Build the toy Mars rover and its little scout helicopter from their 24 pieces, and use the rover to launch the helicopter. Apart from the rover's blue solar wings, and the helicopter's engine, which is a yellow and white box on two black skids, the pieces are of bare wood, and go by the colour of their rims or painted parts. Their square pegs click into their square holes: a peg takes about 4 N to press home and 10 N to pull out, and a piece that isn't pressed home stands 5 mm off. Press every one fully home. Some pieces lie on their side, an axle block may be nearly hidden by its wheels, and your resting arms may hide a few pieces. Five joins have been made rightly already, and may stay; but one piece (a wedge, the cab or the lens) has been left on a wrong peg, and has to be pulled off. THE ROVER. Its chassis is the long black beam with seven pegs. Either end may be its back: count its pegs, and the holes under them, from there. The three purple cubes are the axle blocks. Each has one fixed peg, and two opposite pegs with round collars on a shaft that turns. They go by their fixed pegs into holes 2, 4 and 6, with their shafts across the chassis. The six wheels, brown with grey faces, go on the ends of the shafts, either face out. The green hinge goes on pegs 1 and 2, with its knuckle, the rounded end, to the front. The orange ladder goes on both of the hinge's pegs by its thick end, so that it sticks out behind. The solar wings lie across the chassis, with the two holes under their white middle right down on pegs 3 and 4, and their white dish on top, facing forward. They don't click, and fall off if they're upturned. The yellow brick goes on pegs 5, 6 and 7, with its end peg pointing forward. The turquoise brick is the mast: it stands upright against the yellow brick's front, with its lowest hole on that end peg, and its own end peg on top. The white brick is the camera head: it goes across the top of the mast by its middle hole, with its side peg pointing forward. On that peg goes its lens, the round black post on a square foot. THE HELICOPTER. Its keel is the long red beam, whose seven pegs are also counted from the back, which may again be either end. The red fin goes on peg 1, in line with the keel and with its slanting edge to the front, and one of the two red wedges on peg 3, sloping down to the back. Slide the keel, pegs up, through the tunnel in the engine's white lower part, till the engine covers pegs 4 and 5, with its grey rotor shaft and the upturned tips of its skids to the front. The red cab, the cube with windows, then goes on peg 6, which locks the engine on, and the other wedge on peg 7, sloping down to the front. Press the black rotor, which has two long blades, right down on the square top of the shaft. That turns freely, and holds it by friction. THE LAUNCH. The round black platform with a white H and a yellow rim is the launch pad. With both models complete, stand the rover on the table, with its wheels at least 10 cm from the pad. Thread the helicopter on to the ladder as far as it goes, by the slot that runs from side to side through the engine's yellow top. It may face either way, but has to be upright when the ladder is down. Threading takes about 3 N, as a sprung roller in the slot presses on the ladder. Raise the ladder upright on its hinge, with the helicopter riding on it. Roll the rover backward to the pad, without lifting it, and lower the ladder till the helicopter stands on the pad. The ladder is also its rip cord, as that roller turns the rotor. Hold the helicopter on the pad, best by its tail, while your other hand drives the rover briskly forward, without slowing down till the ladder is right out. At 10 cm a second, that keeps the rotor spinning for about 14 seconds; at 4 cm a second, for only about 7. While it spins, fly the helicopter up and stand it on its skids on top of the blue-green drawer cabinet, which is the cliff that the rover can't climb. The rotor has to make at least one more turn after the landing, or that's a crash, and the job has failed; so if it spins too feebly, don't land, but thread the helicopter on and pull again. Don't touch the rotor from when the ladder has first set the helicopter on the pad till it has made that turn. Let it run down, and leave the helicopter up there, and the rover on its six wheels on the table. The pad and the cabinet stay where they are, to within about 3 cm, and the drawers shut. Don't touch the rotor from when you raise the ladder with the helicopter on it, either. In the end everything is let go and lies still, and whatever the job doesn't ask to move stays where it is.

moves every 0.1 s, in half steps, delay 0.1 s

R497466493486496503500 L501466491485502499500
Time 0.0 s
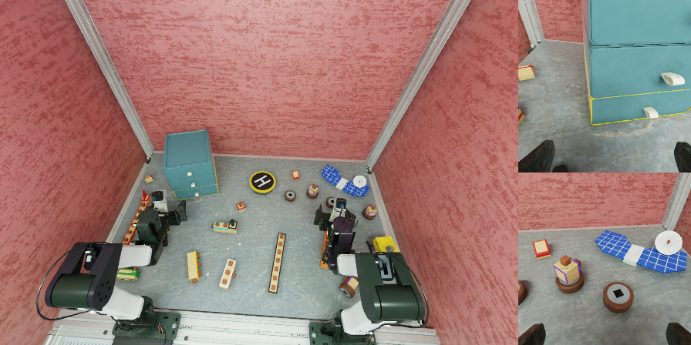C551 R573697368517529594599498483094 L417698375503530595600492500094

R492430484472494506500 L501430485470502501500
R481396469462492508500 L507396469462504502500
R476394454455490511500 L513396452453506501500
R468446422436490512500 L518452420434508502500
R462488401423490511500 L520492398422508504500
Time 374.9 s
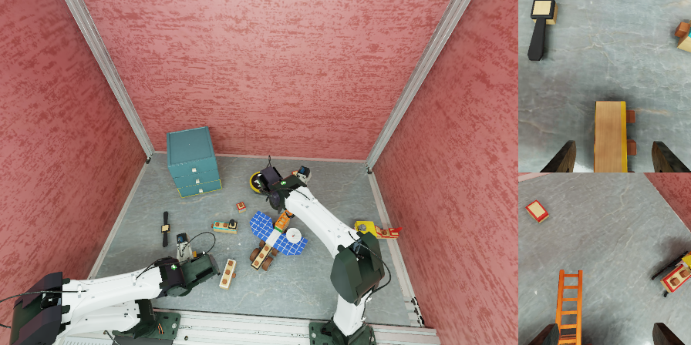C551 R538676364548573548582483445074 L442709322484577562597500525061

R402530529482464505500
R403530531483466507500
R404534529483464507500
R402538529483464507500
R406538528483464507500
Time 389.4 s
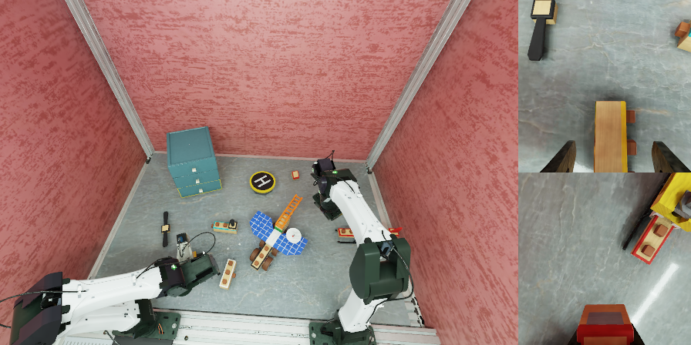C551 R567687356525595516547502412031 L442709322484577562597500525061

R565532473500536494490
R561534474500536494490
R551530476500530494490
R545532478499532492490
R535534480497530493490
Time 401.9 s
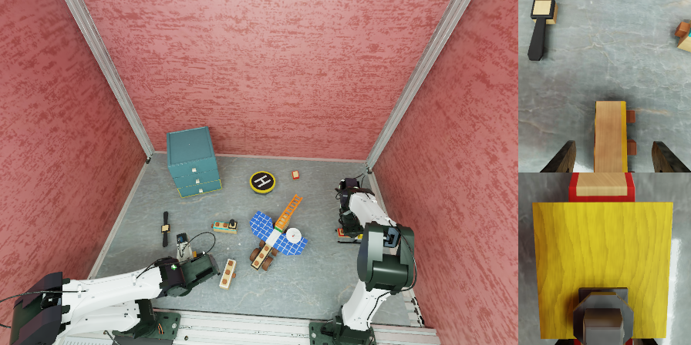C551 R592710349532595500498501400045 L442709322484577562597500525061

hold
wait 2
R494482500500500500505
R489462500500500500505
R485444499
R483436496
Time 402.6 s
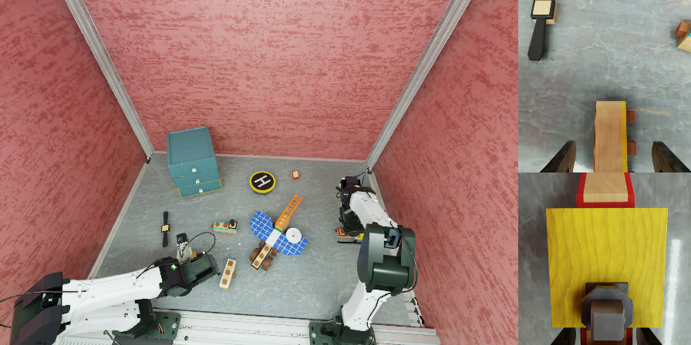C551 R592707350532595501498502400049 L442709322484577562597500525061

R481446495497486499500
R476458494499470496500
R474468504498458494500
R470472518500450494500
R467484532501448491500
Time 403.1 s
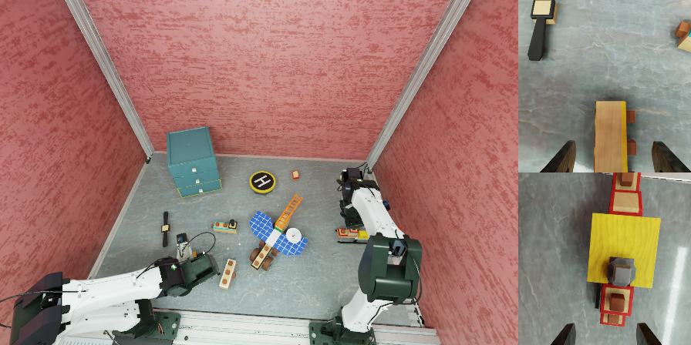C551 R589695351533594509510506401049 L442709322484577562597500525061

R464488544501446491500
R457490562505446492500
R455488573508446493500
R452492587510446492500
R448502593510446492500
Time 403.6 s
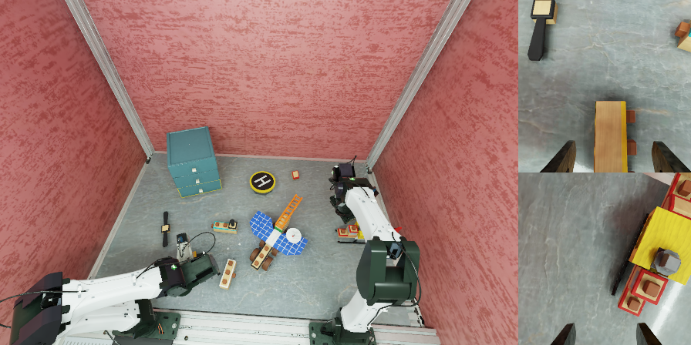C551 R582691359533592522541508409049 L442709322484577562597500525061

R459516572504460494500
R457522572502460495500
R453522578505460496500
R455518573506464498500
R449524578506462498500
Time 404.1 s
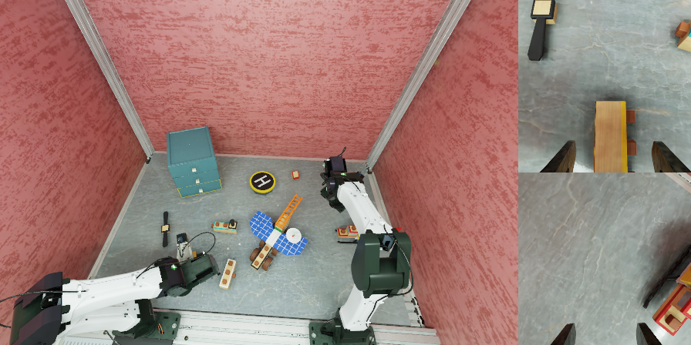C551 R576690372531589534562508422049 L442709322484577562597500525061

R445526584506458498500
R449526578504462500500
R444530582504460500500
R441530585506456500500
R444528577506462500500
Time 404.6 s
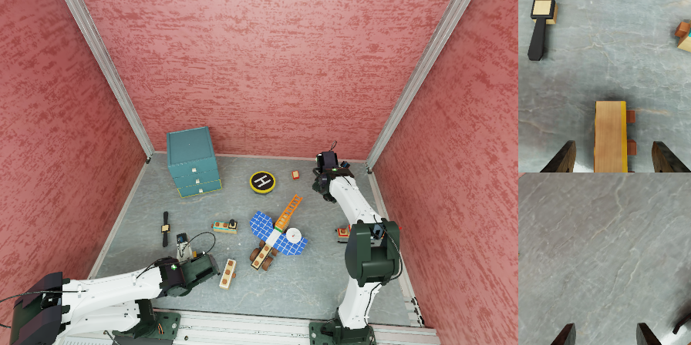C551 R570691384526587543577508437049 L442709322484577562597500525061

R439534581506458500500
R437534587506454500500
R444532577507460502500
R440536577507458502500
R437540580508452499500
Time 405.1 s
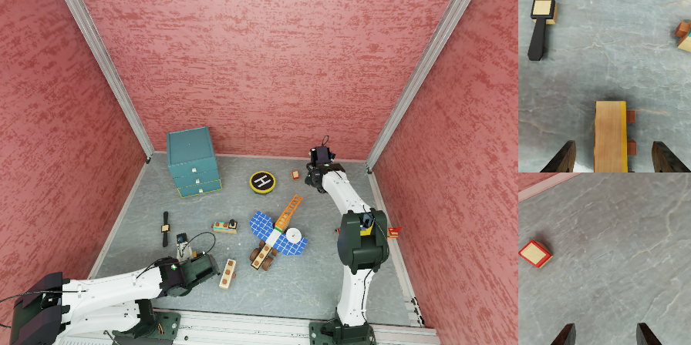C551 R563694397519584550589507455049 L442709322484577562597500525061

R441534570507460502500
R439540571508456499500
R439542571508452499500
R447536561509460501500
R448542559507458502500
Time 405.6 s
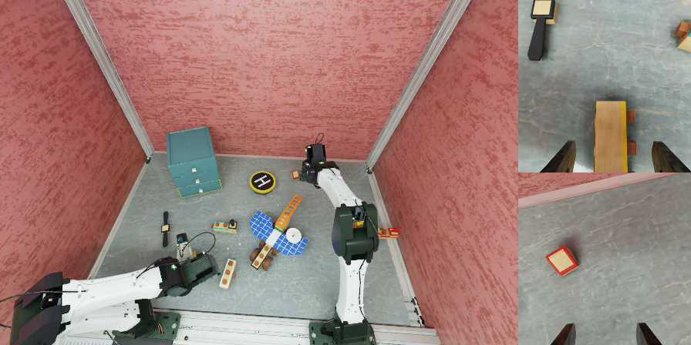C551 R557698409509582557598505479049 L442709322484577562597500525061

R450542554506458500500
R455538554509460501500
R458542546507460502500
R459540539507462502500
R459538539507462502500
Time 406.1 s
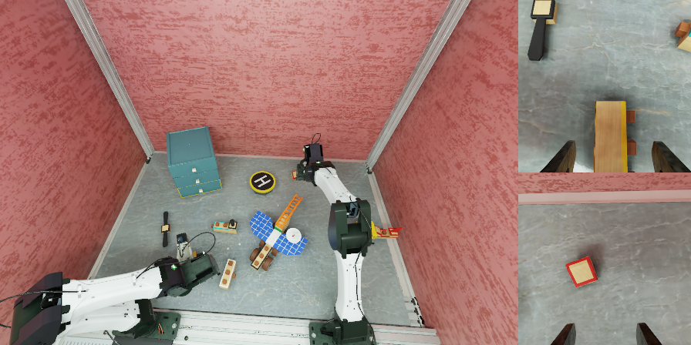C551 R553701415501580559600502496049 L442709322484577562597500525061

R464536535508466503500
R471536531508468503500
R476538526508468503500
R480540525507468502500
R479544523505466502500
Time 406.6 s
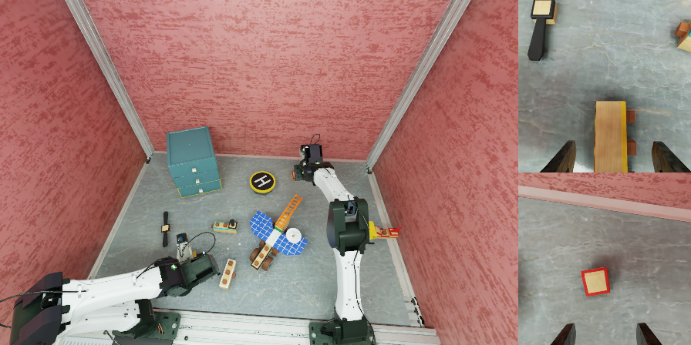C551 R550703418492579561599500513049 L442709322484577562597500525061

R479544517503474503500
R480540514502480506500
R480530514503486507500
R481530512503490507500
R485530510500492506500
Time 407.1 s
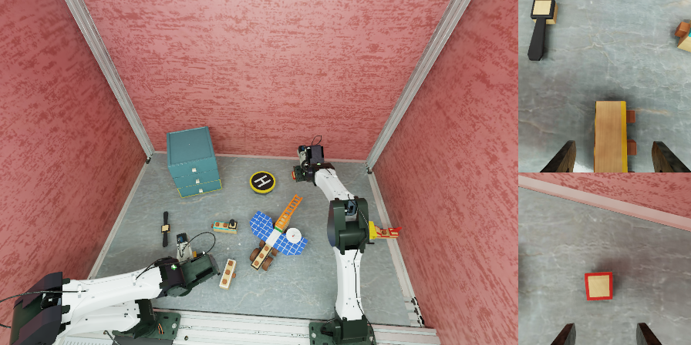C551 R549705419487578562597498523049 L442709322484577562597500525061

R485532510500492506500
R488532507500494506500
R491522504
R496506501
hold
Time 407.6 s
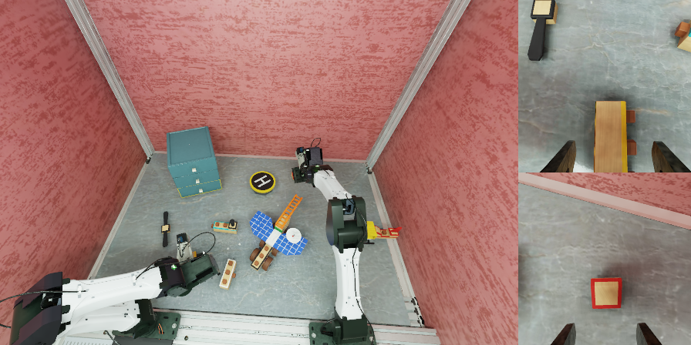C551 R547709421483577562597501526049 L442709322484577562597500525061

R501504497
R502504495
R502504495
R501502497
hold
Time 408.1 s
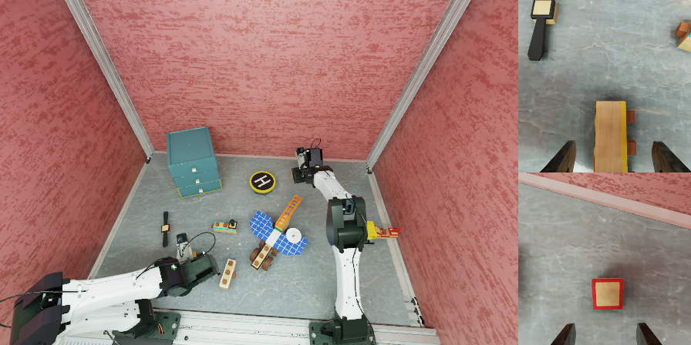C551 R547710420483577562597501526049 L442709322484577562597500525061

R502496499
R502496499
R502496499
R502496499
R501512508
R500528517
R496538523
R494544528500498500500
R493536526
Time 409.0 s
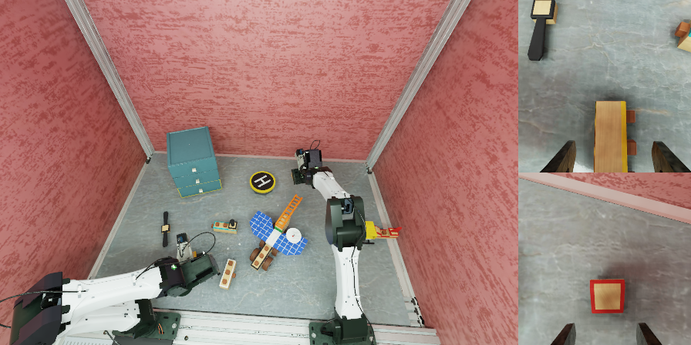C551 R547714421483578561597501526049 L442709322484577562597500525061

R492514523
R493504522
R492500523506498500500
R492506524506498500500
R491514521
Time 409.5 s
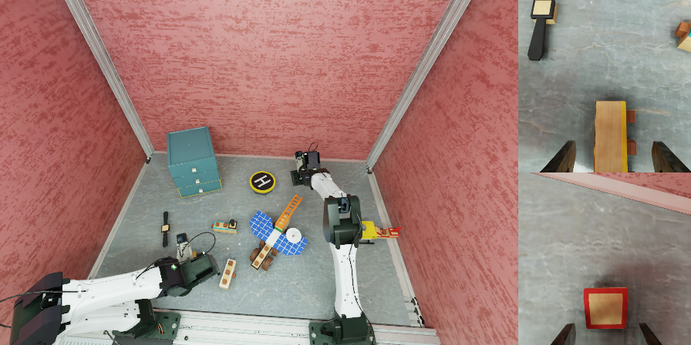C551 R547718423483578560597501526049 L442709322484577562597500525061

R490516519
R490514519
R490506519
R491500516
R492496514
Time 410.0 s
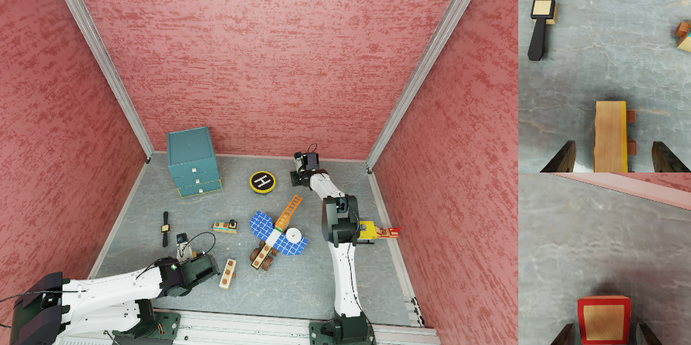C551 R546721425483578560597501526049 L442709322484577562597500525061

R492496512
R492496512
R492496512
R491498510
R493500505
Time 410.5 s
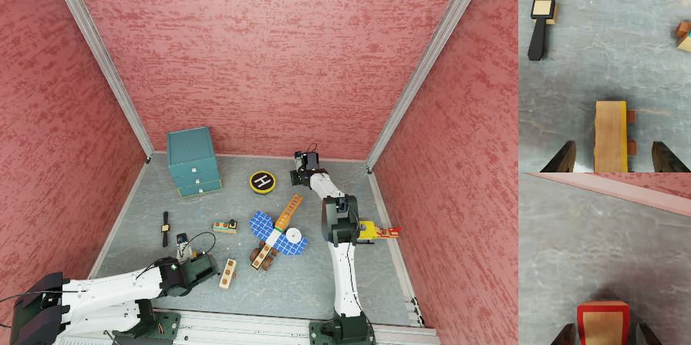C551 R546721426482577561597501526049 L442709322484577562597500525061

R496504501
hold
hold
hold
hold
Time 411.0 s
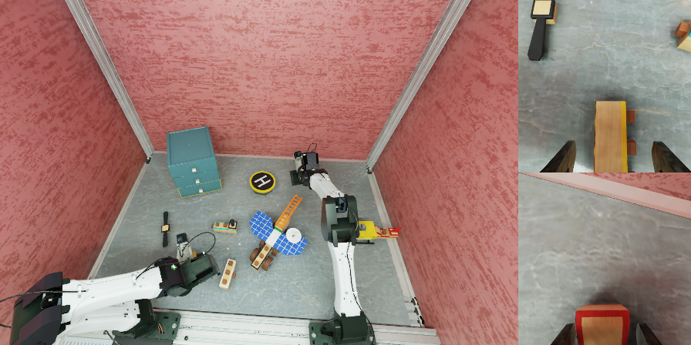C551 R546721427482577561596501526049 L442709322484577562597500525061

hold
R500498500500500500460
R500498500500500500460
R500498500500500500471
R500500500500500500471
R500500500500500500471
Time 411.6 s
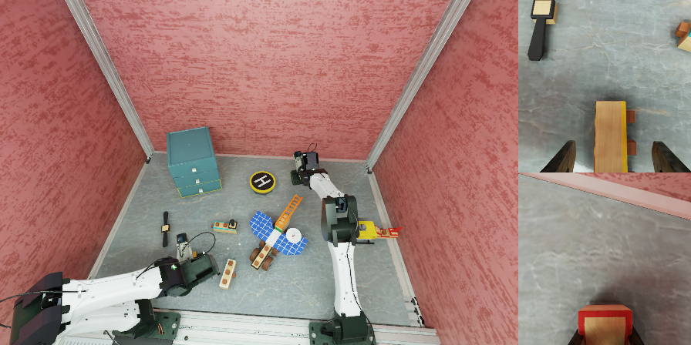C551 R546721427483577562596501526030 L442709322484577562597500525061

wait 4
R499478498
R499456498
R502438506500516500490
R504426511498532501490
R507426506498544501490
R511438496494552502490
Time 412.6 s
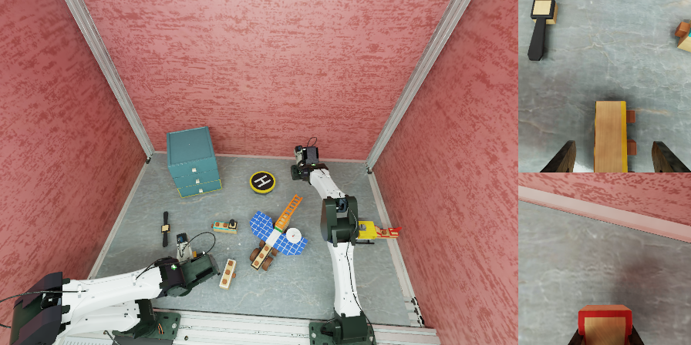C551 R546709431488574566598500518030 L442709322484577562597500525061

R521468470491556504490
R533478457489558504490
R542478443491560504490
R546454435494562502490
R547432428501562502490
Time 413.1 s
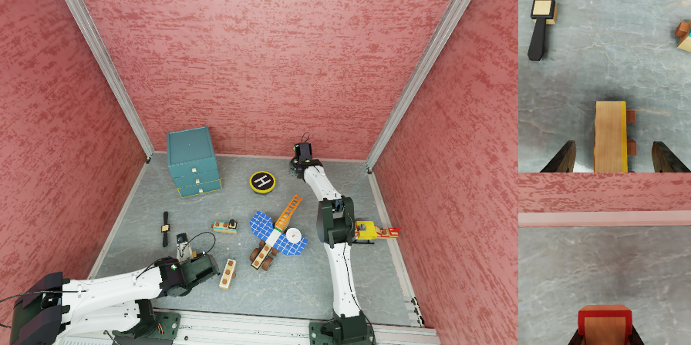C551 R548710426506579562600500490030 L442709322484577562597500525061

R546420426507560502490
R548430413507560502490
R552444407506560500490
R541458428504546500490
R540466427504546500490
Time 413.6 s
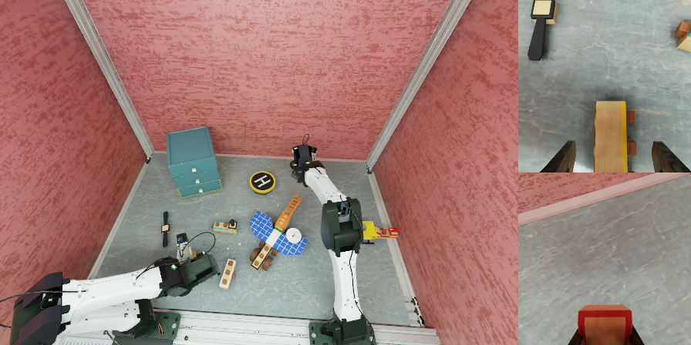C551 R555702413525578557591500459030 L442709322484577562597500525061

R542468419504546500490
R538470421502540499490
R538464416504542499490
R541464413506544498490
R540472414503540497490
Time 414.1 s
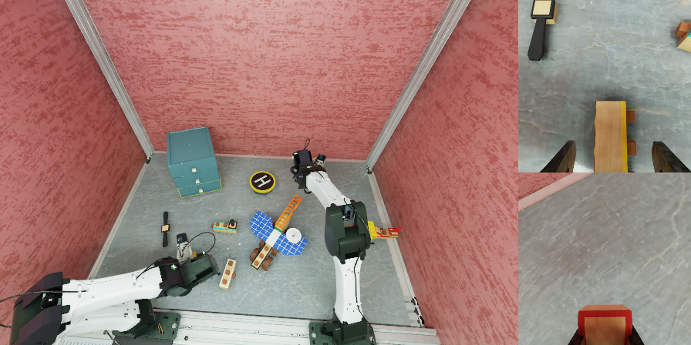C551 R560701401537579550580500440030 L442709322484577562597500525061

R542474409503542497490
R542476404503546497490
R539478408503542497490
R540480403503542497490
R542482398502544495490
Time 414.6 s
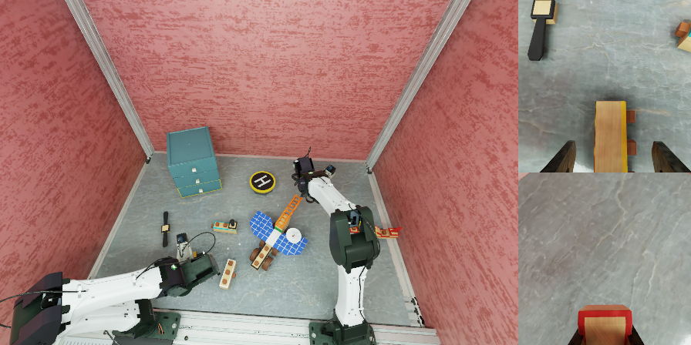C551 R565701388546579540565501424030 L442709322484577562597500525061

R539482408502540495490
R540484403502544495490
R539486397502546495490
R535486407500540494490
R538488404500544494490
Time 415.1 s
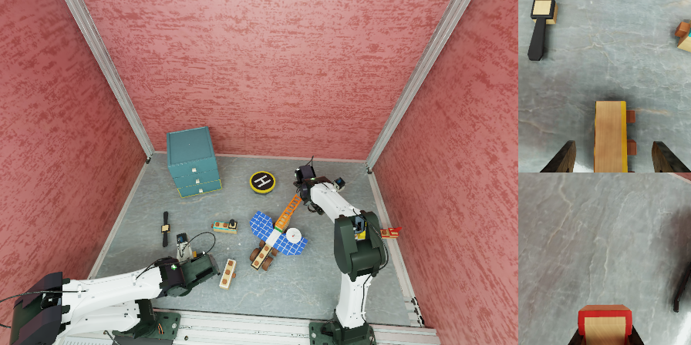C551 R570702374554579529546502411030 L442709322484577562597500525061

R538488404499544492490
R535490409499538492490
R532488412498538490490
R529486420499536492490
R529486425499534492490
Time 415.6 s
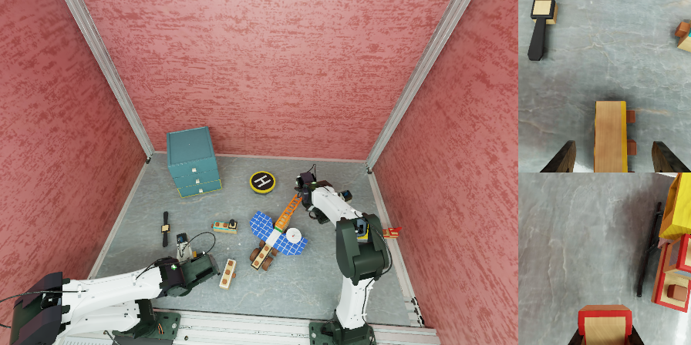C551 R573704363558580518525503403030 L442709322484577562597500525061

R526486430496530491490
R526484434496528491490
R524484439495524491490
R522486440495524491490
R522486440492522490490
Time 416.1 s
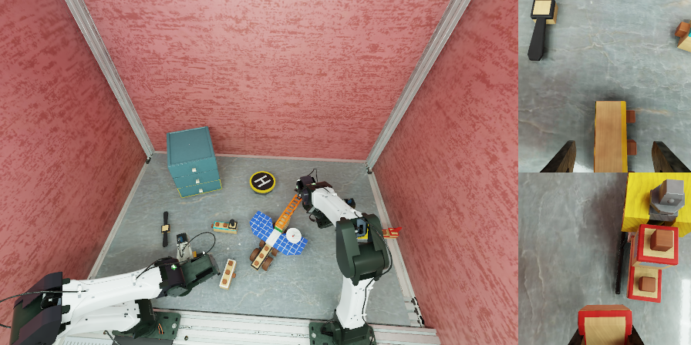C551 R574705358560580510510505401030 L442709322484577562597500525061

R522488440492522490490
R522492440490522491490
R520492447490516491490
R518492452488512492490
R516492457488508492490
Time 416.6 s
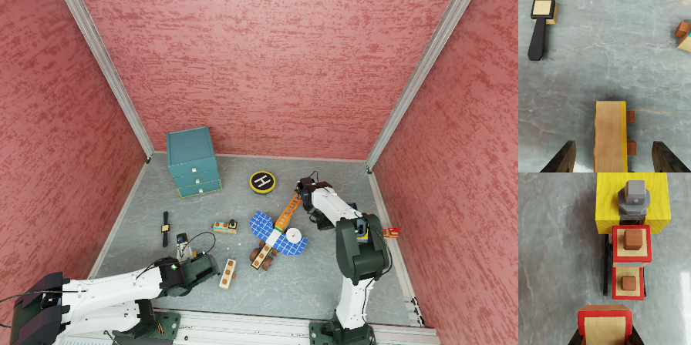C551 R575705354561579505500506400030 L442709322484577562597500525061

R516492459488506492490
R515492462488504492490
R515492462488504492490
R514492464489502494490
R513490473492502495490
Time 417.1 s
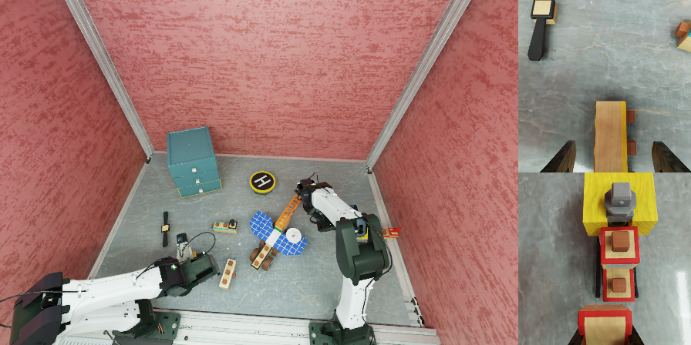C551 R576705351562579500498502400030 L442709322484577562597500525061

R509488486
R505486496
R502490499
R501494502
hold
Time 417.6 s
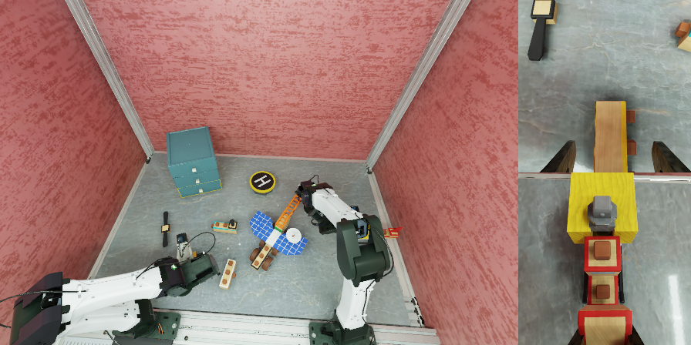C551 R577703349563577499497501400030 L442709322484577562597500525061

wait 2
R507504502
R514506503
R520506503
R523506504
R521506505
